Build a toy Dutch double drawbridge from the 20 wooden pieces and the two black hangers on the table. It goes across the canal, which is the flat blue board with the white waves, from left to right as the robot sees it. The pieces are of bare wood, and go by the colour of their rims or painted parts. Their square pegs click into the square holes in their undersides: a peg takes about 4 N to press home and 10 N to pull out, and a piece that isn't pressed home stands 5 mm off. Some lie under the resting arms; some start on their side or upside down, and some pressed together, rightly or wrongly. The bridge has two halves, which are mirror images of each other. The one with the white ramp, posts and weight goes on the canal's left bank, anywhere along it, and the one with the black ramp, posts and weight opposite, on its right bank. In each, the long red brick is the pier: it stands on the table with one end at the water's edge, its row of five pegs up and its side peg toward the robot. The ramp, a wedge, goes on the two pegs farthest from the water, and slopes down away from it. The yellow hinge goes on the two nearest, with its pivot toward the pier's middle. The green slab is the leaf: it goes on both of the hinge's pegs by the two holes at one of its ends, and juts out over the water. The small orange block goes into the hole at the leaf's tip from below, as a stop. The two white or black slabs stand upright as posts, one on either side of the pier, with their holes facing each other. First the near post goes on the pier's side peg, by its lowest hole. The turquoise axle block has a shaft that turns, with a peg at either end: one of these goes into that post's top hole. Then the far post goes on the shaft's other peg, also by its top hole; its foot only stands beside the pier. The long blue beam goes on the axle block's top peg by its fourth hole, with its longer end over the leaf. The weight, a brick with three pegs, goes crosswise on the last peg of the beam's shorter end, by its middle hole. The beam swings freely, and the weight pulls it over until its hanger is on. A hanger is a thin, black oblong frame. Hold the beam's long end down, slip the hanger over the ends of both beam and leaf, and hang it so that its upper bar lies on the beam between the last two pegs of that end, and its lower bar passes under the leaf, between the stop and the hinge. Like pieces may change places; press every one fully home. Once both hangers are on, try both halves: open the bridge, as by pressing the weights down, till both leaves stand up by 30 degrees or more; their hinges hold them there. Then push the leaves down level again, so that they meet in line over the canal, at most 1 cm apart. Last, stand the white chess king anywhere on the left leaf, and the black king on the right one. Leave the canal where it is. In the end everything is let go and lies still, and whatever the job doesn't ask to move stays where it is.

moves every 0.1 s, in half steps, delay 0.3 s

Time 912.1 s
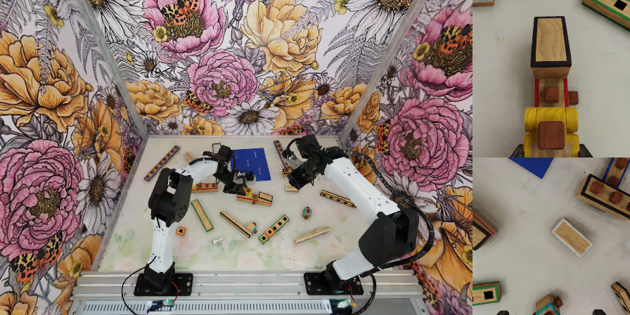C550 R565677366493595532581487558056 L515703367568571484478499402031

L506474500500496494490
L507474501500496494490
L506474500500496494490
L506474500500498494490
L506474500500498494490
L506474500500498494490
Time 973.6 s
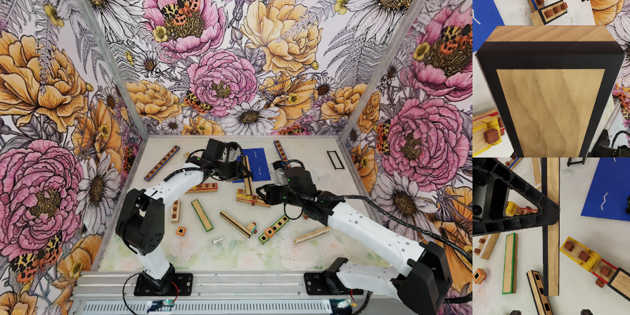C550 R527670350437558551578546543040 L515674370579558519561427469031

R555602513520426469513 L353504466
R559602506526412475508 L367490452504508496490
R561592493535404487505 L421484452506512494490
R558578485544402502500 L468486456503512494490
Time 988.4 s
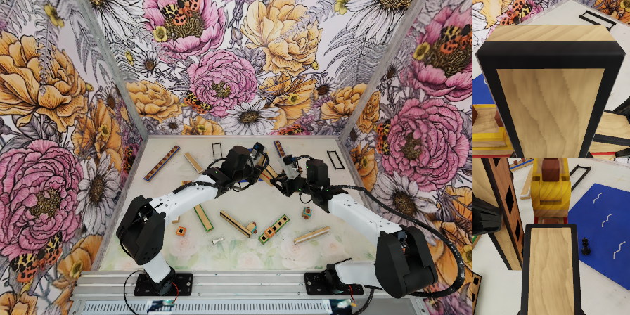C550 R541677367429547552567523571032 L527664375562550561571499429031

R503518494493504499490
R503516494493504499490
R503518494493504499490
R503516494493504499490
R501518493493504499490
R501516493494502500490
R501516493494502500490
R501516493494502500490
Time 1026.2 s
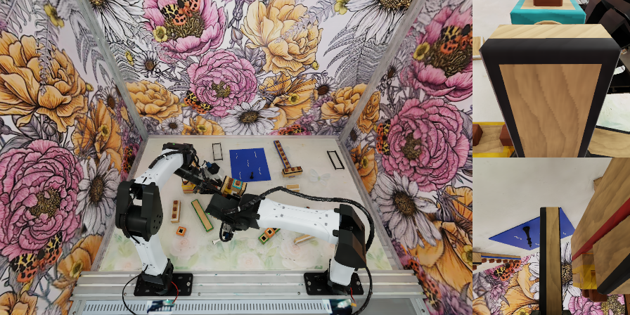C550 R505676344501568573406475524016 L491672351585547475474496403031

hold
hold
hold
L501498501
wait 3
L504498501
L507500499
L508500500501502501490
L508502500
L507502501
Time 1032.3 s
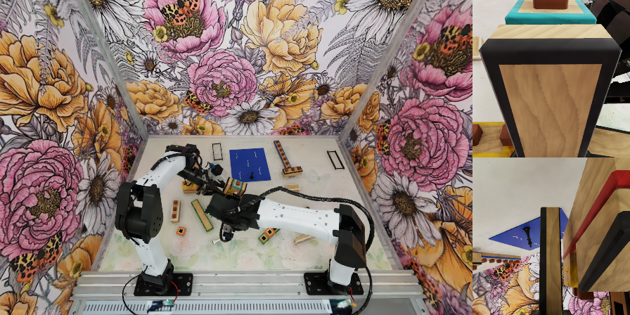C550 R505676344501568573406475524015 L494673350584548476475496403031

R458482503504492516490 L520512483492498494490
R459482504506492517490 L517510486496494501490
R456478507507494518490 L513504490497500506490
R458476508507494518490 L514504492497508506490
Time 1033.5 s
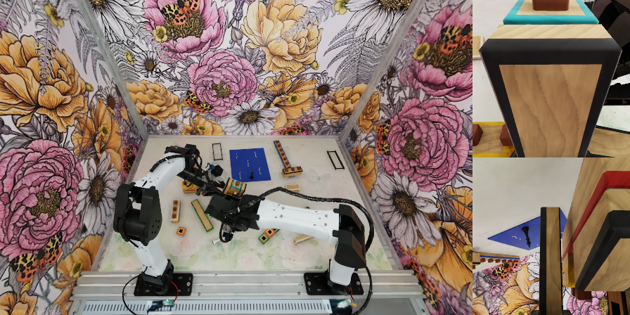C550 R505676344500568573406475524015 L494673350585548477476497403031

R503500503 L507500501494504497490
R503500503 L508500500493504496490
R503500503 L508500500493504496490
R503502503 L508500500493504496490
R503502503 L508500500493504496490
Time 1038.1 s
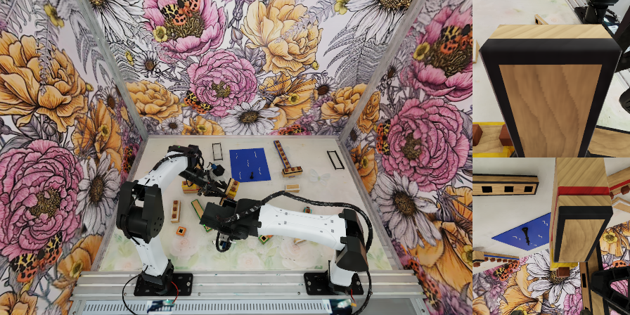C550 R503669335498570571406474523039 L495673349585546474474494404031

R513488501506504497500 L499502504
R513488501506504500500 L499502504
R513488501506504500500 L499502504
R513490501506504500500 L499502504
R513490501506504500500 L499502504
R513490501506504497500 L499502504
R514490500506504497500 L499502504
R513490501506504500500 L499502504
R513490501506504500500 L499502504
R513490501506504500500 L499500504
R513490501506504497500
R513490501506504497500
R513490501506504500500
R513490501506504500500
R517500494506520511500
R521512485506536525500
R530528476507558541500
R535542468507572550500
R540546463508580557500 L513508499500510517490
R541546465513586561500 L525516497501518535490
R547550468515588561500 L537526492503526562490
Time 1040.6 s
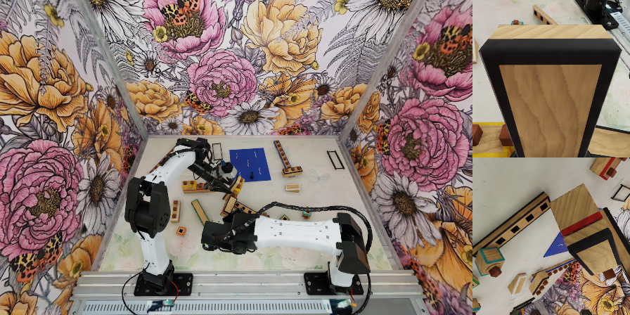C550 R508679326507570571457438565039 L504672352573561468463495407031

R551538475531584565500 L494580489536518608490
R552534476534582565500 L494582500551516605490
R552532479537580565500 L500582514562514599490
R555528482539578568500 L500574523569512586490
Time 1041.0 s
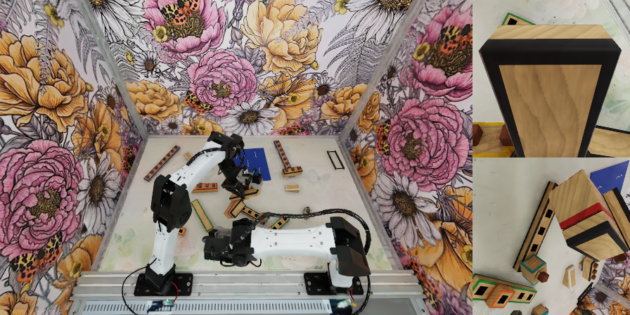C550 R513685321513568572507427568039 L515680347536588467452487413031

R555526482542576568500 L500562531572510575490
R557522483545574568500 L489554540562506554490
R555518485546572569500 L487548547551502537490
R555514487546566567500 L477530548538498524490
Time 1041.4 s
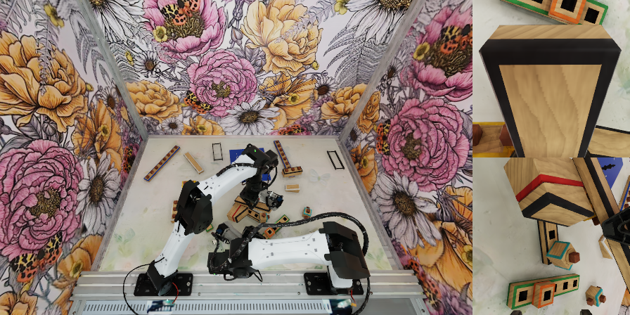C550 R518691316518565574555431547039 L522693343497599488446488417031

R552508490546560564500 L472518542528496520490
R542500497537542543500 L474508531523498517490
R533496504528526523500 L474506525520498517490
R527492507521512504500 L472506523517500517490
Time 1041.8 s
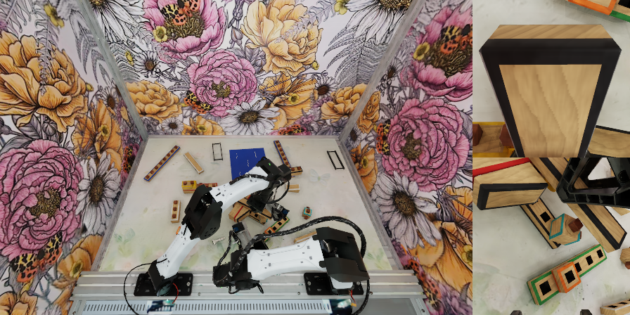C550 R524695313522560577587452512039 L524698346488599502445495417031

R524492507517504494500 L473506521517500517490
R524492507514500489500 L473504521517500517490
R524494507513498484500 L473504521517500517490
R524494507513498484500 L472504520517500517490
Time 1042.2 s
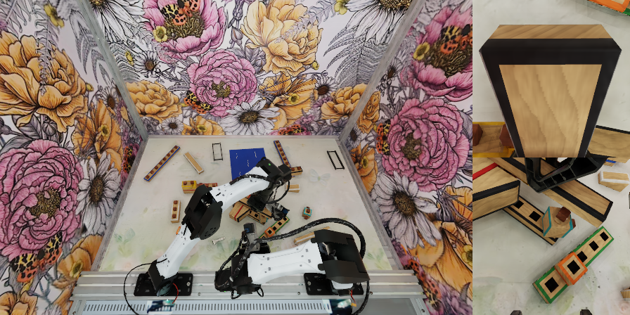C550 R525695312523559578594466498039 L524698346488599503446496416031

R524494507513498484500 L473504518516500516490
R524492507511496483500 L473502518516500516490
R524492507511496483500 L474500520516500516490
R524492507511496483500 L474500520516500516490
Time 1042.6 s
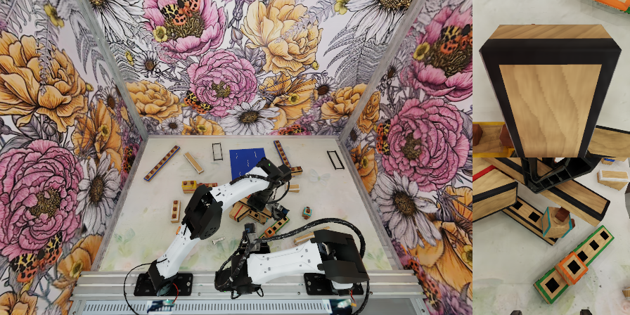C550 R525695312523558578594467497039 L524699346488599503446496416031

R524492507511496483500 L474500520516500516490
R524492507511496483500 L474500520516500516490
R524492507511496483500 L474500520516500516490
R521494504510498484500 L474500520516500516490
R513494501507498490500 L476500518514500514490
R507496501504498496500 L479498515513500513490
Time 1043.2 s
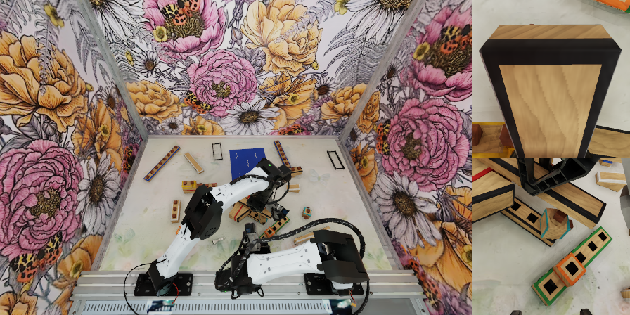C550 R526695313524556579593464497039 L524699346487599504446496416031

R504496501 L484496513510500510490
R504498501 L487496510508502509490
R503496500 L489496508507502507490
L489496508507502507490
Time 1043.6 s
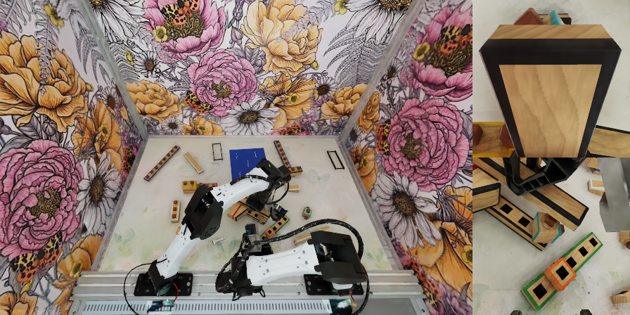C550 R527695313525553581592461497039 L522699348484599506446497416031

L489496508507502507490
L489496508507502507490
L489496508507502507490
L489496508507502507490
L490496507506502506490
L493498504504500504490
L494498500
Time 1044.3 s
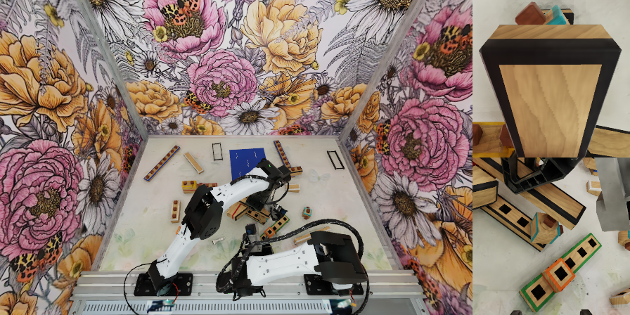C550 R527695313525553581592460497039 L521699348483598508446498416031

L496498499
L497498500
L497496500
L497496500
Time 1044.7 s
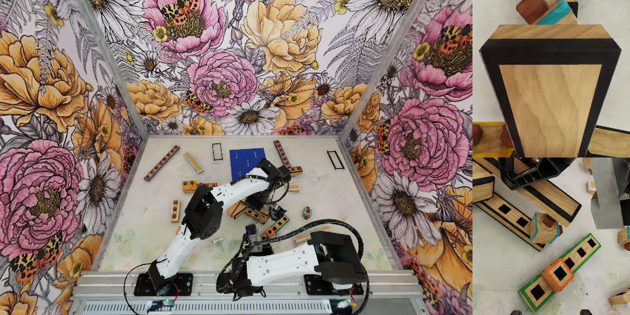C550 R528695313526553581592460497039 L521699349481598509446498416031

L497498494500498500490
L497502489499496501490
L500500489
L499498493501494501490
L496498493503494503490
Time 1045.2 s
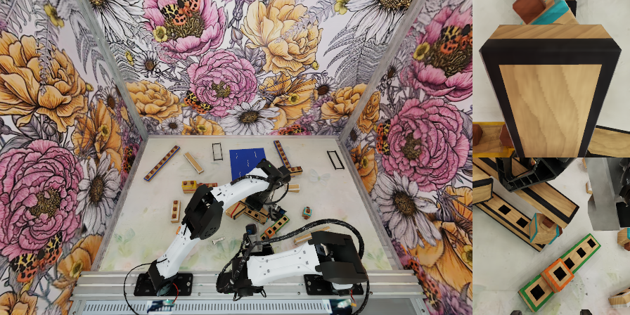C550 R528694313525553581592461497039 L520700349480598509447497416031

L496498493
L496496493
L499494496
L499494496
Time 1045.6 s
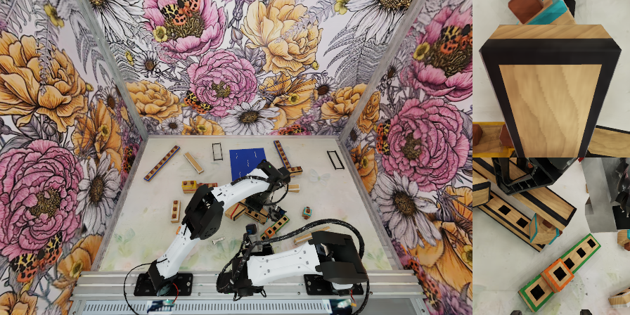C550 R528694313525553581592461497039 L520701348479597509449497414031

L499494496
L499494496
L499494496
L499494496
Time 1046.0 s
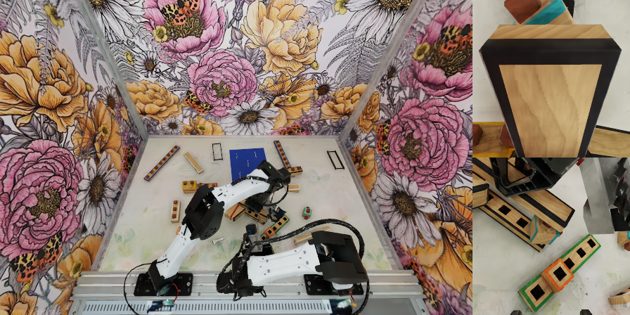C550 R528694313525553581592461497039 L520701348479597509450497414031

L499494496
L499492499
L499492499
L499492499
L499492499
L499492499
L499492499
L499492499
L499492499
L499492499
L499492499
L500494500
L500494500
L501494501
L501494501
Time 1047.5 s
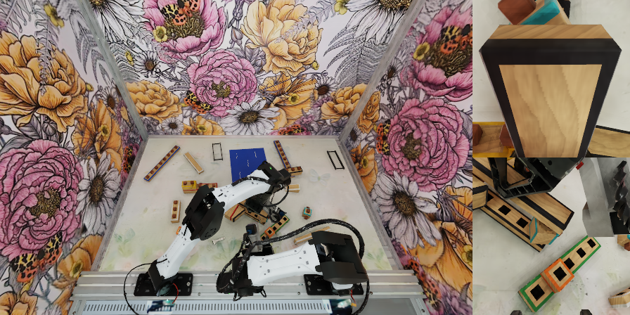C550 R528694313525553581592461497039 L519701347478597509449496414031

L501494501
L501494501
L500496506503502500490
L499498510504504501490
L500498508
L501498507
L503498506
L503498506
L501498504
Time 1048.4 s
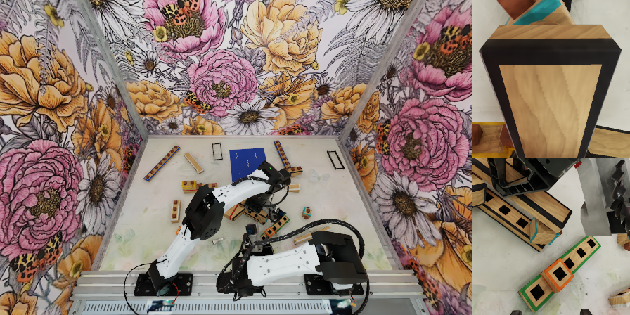C550 R528694313525553581592461497039 L519701348477597510449497414031

L504498504
L504498504
L504498504
L501498504
L504498504
L503498503
L503498503
L503498503
L503498503
L503498503
L504498504
L503498503
L503498503
L503498503
L504498504
L503498503
L503498503
L504498504
L504498504
L503498503
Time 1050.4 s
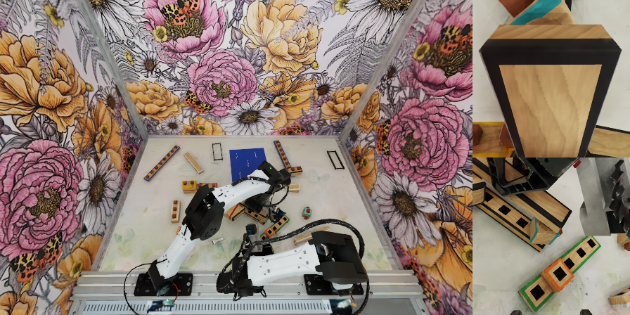C550 R528694313525553581592461497039 L519701348477597510449497414031

L503500503501498499490
L500500503501496499490
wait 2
L501502501
L501504501500496500490
L501506501
L500508500
L500510500499494501490
L499512501
L500512500
L500512500
L499512501
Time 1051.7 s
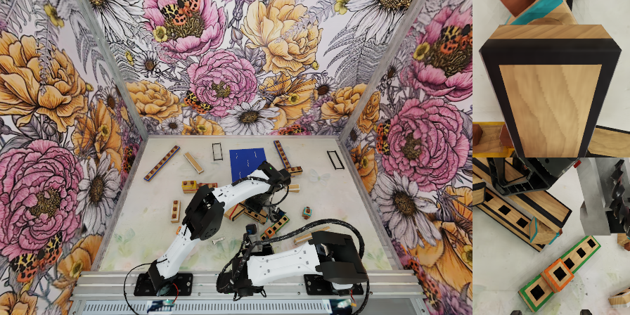C550 R528694313525553581592461497039 L519701348477597510450497414031

L499512501
L500512500
L500512500
L499512501
L500512500
L500512500
L500512500
L499512501
L500512500
L500512500
L500512500
L500512500
L500512500
L500512500
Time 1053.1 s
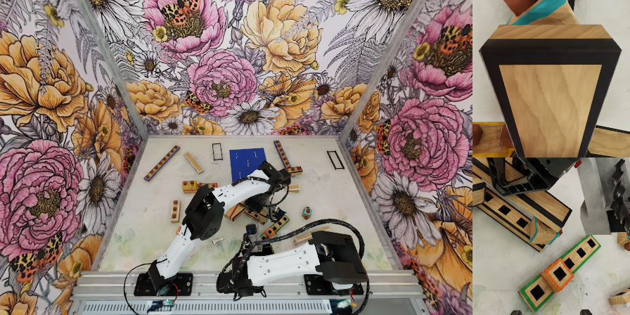C550 R528694313525553581592461497039 L519701348477597510451498413031

L500510500
L500510500
L500510500
L500510500
L500510500
L501510499
L501510499
L501510499
L501508499
L501508499
L503506500
L501504501500500500490
L501504499
L500508500
L500508500
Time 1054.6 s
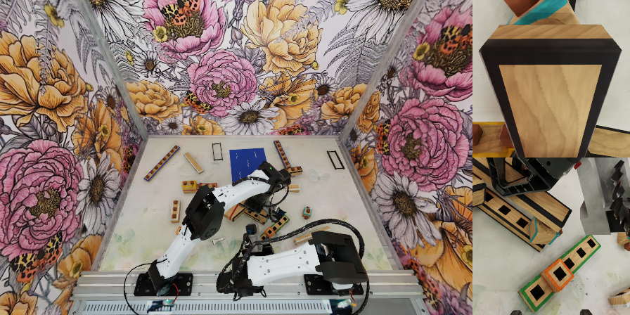C550 R528694313525553581592461497039 L519701348477597510451498413031

L500510500499498501490
L500510500
L500510500
L500510500
L500510500
L501508499
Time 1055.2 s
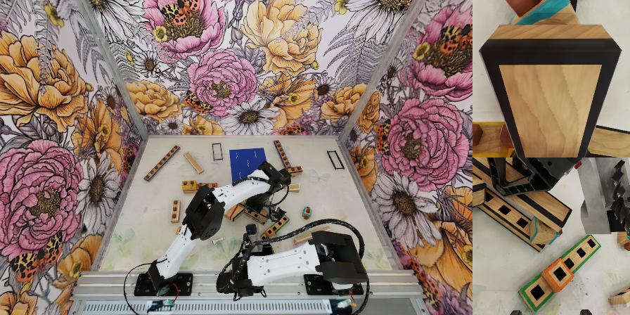C550 R528694313525553581592461497039 L519701348477597510452498412031

L501506499
L501504499
hold
hold
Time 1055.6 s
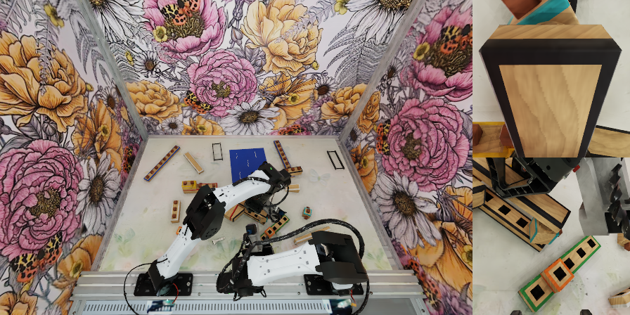C550 R528694313525553581592461497039 L519702348476597510452497412031

L500504500
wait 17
L500500500
hold
L500498500
L500498500
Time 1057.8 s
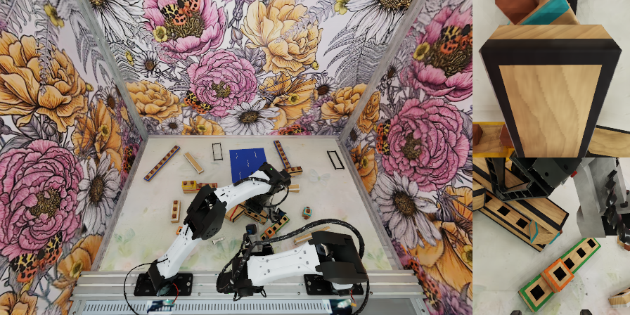C550 R528694313525553581592461497039 L519703348475596509452496412031

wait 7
L500500500
L500504500503502497490
L499514499
L496522499500502500490
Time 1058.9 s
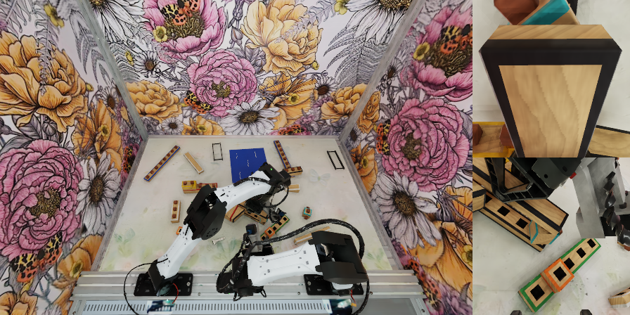C550 R528694313525553581592461497039 L519703348476597509452496412031

L490524499499502504490
L489532497497502508490
L487538496494502511490
L484544496494502514490
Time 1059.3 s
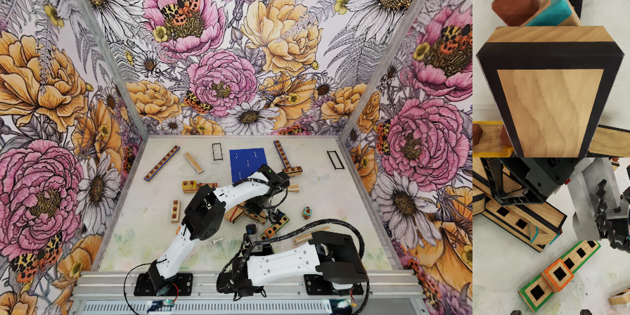C550 R528694313525553581592461497039 L519705348477597511452498412031

L484544496494502514490
L486544494494502514490
L492528497496502510490
L496512499499502504490
L499502501499502501490
L501492501500502500490
L501492501
L503494500
L501494501
L501494501
L501494501
L501494501
L501494501
L501494501
L501494501
L501494501
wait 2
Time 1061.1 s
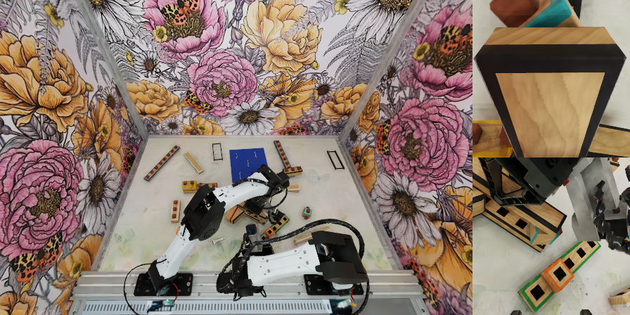C550 R528694313525553581592461497040 L519704348478597511452499412031

hold
hold
hold
hold
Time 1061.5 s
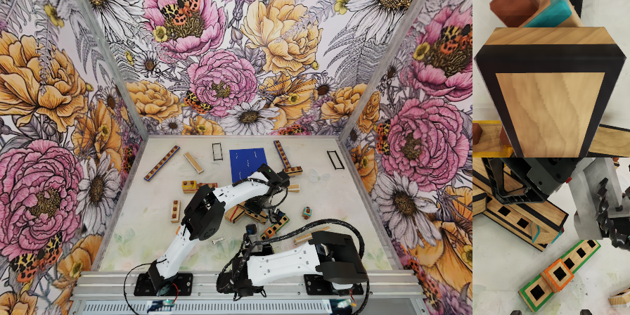C550 R528694313525553581592461497040 L519704348478597511452499412031

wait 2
L500500500503498500490
L496514499501498504490
L492526497501498510490
L486538494499498513490
L480546494497498517490
L479548493499498521490
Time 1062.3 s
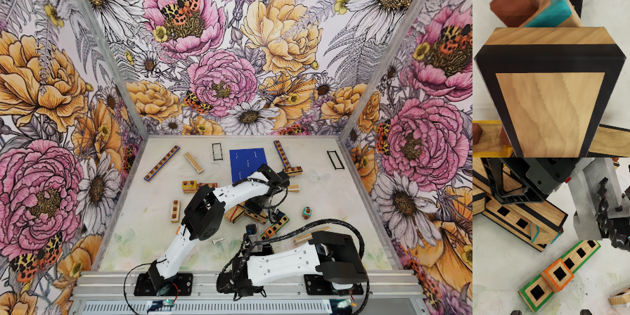C550 R528694313525553581592461497040 L519705348477597511451498413031

L477550491501498527490
L476554493494498525490
L476558493484496521490
L475562491486496511490
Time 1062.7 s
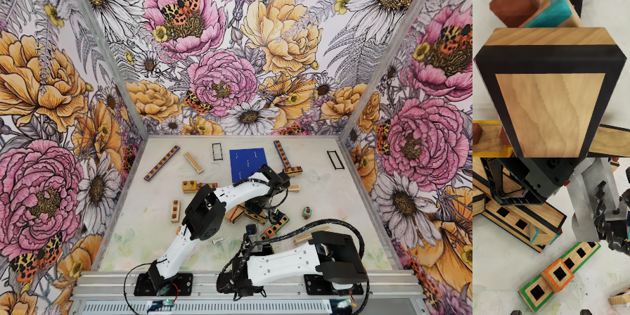C550 R528694313525553581592461497040 L519705348476596511451498413031

L476566487489498503490
L477562486499498504490
L480554489506500509490
L482554490497498514490
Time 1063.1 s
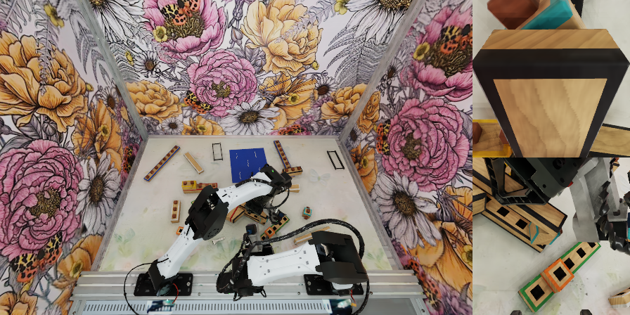C550 R528694313525553581592461497040 L518705348474596511451497413031

L483554489489498517490
L489536494490496510490
L497520494493498504490
L501506496496498499490
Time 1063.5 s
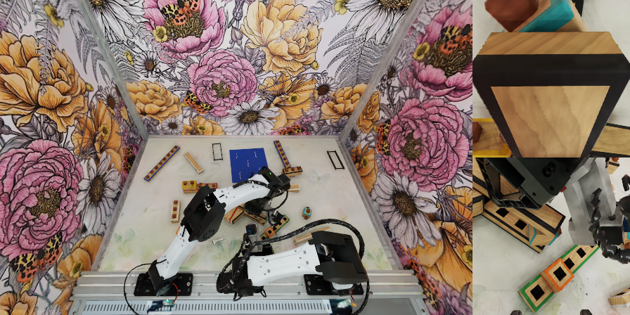C550 R528694313525553581592461497040 L518705348475596514451500413031

L507492499499498493490
L507494499499498493490
L507494499499496493490
L506494500500498494490
L506494500500498494490
L504494499499498496490
L504494499499498496490
L504496499500498494490
L504498499499498496490
L504498499499498496490
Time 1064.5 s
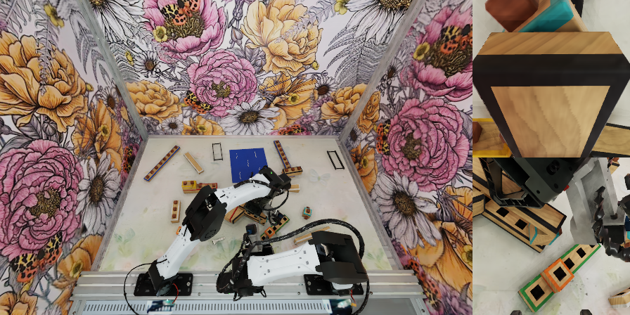C550 R528694313525553581592461497040 L519704348475596513451499413031

L504498499499498496490
L504498499499498496490
L504498499499498496490
L504498499499498496490
L504498499
L503498500
hold
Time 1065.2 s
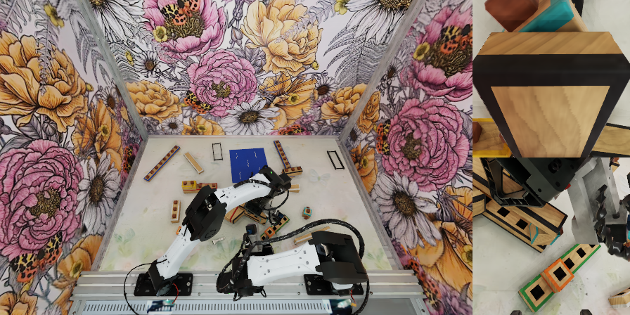C550 R528694313525553581592461497040 L519704347475596513451499413031

L503498503
L503498503
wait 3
L501484501
L500472500
L499466499
L494466497500502503490
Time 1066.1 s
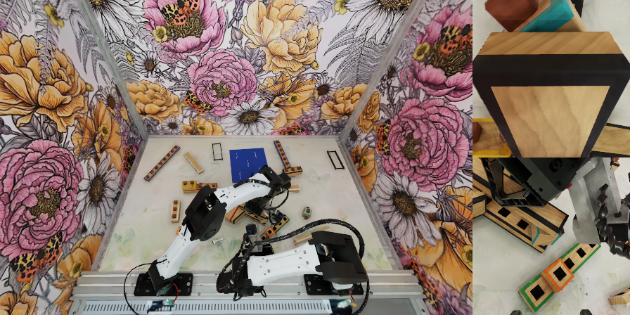C550 R528694313525553581592461497040 L519704348476596512451499413031

L490474496500502506490
L489484497499502507490
L487494496499500507490
L487498496499500507490
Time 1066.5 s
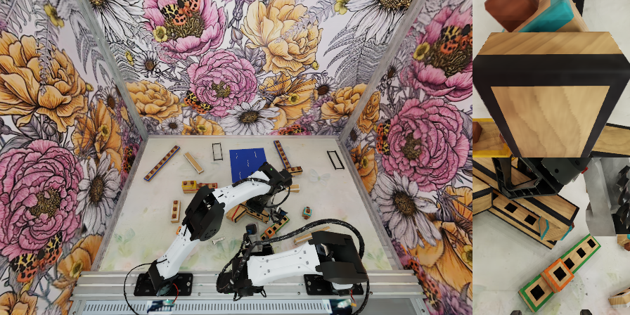C550 R528694313525553581592461497040 L521700348479597512452500412031

L490502496500502506490
L492502497
L493502499
L493502499
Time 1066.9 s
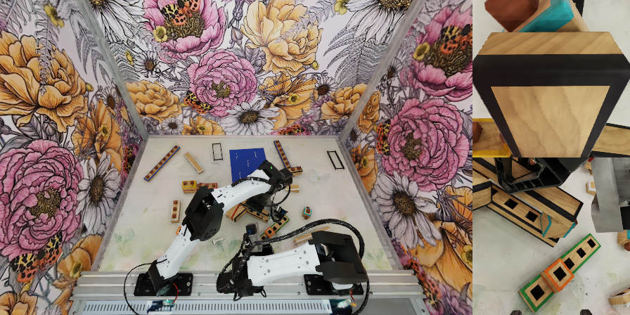C550 R528694313525553581592461497040 L520699347478597512452500412031

L493502499
L493502499
L493502499
L493502499
L493502499
L493502499
L492502500
L492502500
L494500500
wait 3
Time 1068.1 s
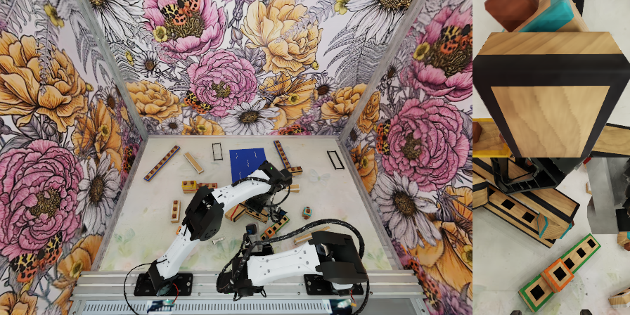C550 R528694313525553581592461497040 L519699347477597512451499413031

R510476504499500507500
R523452509500498514500
R547416516500496528500
R564394521501494538500
R582394526501496541500
R590406531501498538500
